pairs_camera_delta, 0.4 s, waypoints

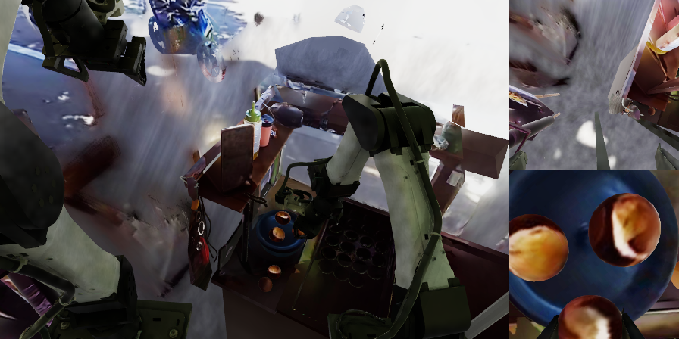R 131 173 896, -30 58 76, 50 -59 64, 41. L -230 -151 508, 3 32 95, 99 8 -6, 92. Camera 548, 3 -73 -69

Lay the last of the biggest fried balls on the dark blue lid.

R: position x=-7 y=+2 z=+8 rotation rx=+0.8 ry=-1.6 rz=+0.1 grip=-1 | L: position x=+0 y=+0 z=+0
